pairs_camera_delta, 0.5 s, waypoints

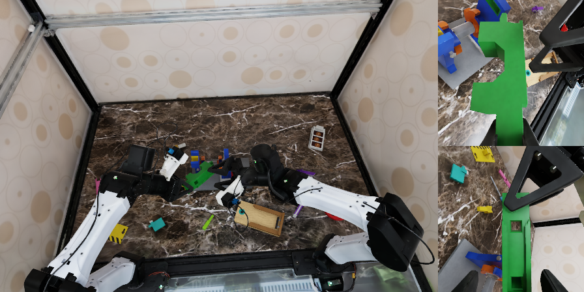R -12 99 805, -91 8 42, -29 -82 -49, 59. L -99 128 793, 69 18 70, 66 23 -72, 20. Camera 927, 0 -54 -84

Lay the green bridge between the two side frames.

R: position x=+0 y=+0 z=+0 rotation rx=+0.0 ry=+0.3 rz=+0.5 grip=+1 | L: position x=+5 y=+6 z=+0 rotation rx=-2.1 ry=+2.0 rz=+0.4 grip=-20
